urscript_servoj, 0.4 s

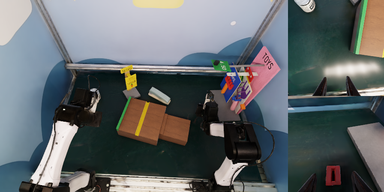R joints 2 105 41 33 9 5, 454 -318 55, 85 -14 -51, -16 -99 0, 55. L joints -6 70 78 -76 0 -2, 250 272 235, 37 -3 -93, -10 -100 0, 33. Camera -100 17 963, 56 4 -83, 4 -100 -1
servoj([0.0274, 1.8250, 0.7137, 0.5742, 0.1656, 0.0845]) # right
rq_move(114) # right
servoj([-0.1091, 1.2154, 1.3682, -1.3260, -0.0041, -0.0290]) # left
rq_move(170) # left

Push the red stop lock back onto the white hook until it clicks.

servoj([0.0355, 1.9481, 0.7176, 0.6739, 0.1784, 0.0918]) # right
rq_move(112) # right
rq_move(169) # left
